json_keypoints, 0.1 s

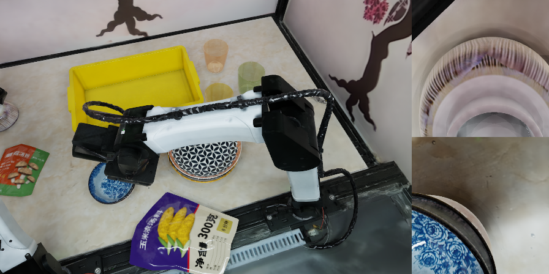R 176 88 96, 19 21 -96, -37 -89 -27, 45. L 514 464 61, 21 23 -95, 73 -68 -1, 69. Camera -112 -12 711, 48 -15 -87, -29 -96 0
{"right": {"points": [153.5, 62.8, 210.7, 188.3, 117.2, 104.4, 163.9, 59.3, 86.8]}, "left": {"points": [489.0, 435.7, 175.5, 546.3, 433.1, 61.1, 481.5, 493.9, 61.8]}}

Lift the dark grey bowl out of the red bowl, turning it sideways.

{"right": {"points": [148.9, 65.4, 194.6, 182.2, 115.6, 85.8, 158.1, 56.5, 70.9]}, "left": {"points": [486.8, 434.4, 179.4, 543.5, 429.9, 64.5, 478.0, 491.8, 65.1]}}
